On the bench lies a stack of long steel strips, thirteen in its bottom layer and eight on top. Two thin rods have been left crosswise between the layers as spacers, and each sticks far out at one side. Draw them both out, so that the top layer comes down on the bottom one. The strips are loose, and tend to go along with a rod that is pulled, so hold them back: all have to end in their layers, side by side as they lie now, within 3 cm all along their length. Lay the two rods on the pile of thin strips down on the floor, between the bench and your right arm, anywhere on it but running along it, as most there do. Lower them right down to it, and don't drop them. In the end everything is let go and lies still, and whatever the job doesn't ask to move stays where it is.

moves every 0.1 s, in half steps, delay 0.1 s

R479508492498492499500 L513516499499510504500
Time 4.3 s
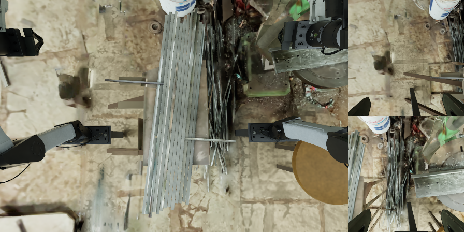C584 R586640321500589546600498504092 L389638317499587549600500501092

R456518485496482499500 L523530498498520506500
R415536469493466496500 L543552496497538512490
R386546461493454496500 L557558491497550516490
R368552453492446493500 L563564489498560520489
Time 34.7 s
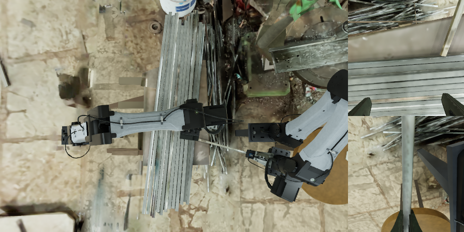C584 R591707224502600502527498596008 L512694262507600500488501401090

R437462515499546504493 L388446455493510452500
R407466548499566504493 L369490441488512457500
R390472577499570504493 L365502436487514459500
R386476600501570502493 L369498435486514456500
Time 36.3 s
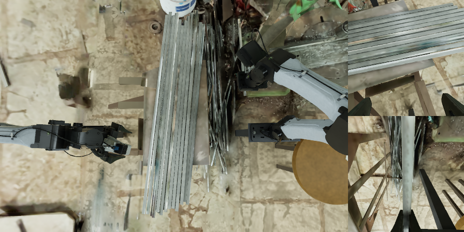C584 R568702300499600498600501502008 L454688239567572483474501403090

R521636556499496498493 L503500497
R517658513497492497493 L505498497
R524672482490494493493 L504498499
R523674469488494492493
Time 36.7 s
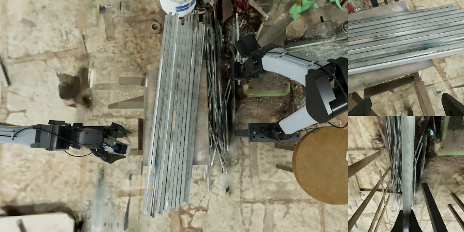C584 R568725314497600503600503500008 L454688239568571482475500403090

R523672471490494493493
R523670471490496493493
R523672471492496493493
R523670471492496493493
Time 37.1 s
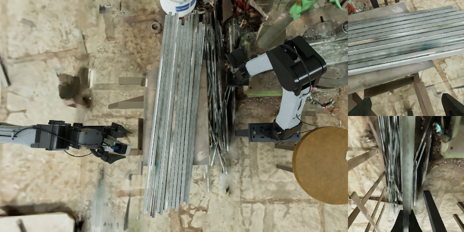C584 R569754313498600501600502501008 L454688239569570482475500403090

R515666484495496494493
R509662490
R510660488
R506650466496498499493
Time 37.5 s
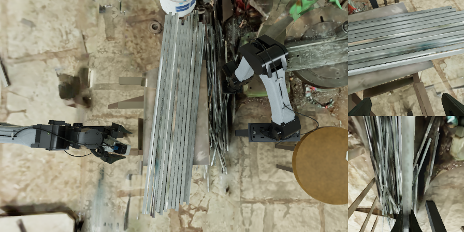C584 R570783311499600500600501501008 L454688239569570482475500403090

R501638446497498503493
R491618424496500507493
R483604408495500509493
R483578414493502508493
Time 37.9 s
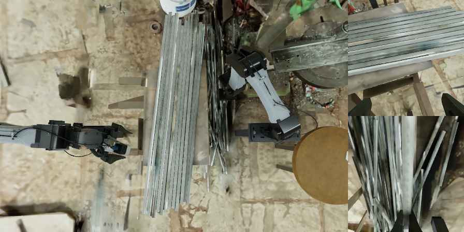C584 R569806305497600502600503502008 L454688239569570482475500403090

R490558428491504508493
R495530459494506505493
R498512479497504503493
R499504487
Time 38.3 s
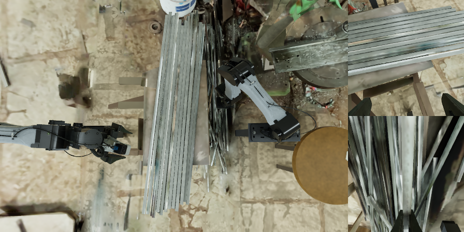C584 R567815296494600500600506501008 L454688239569570482475500403090

R501502488
R504502485
R504502485
R507502483
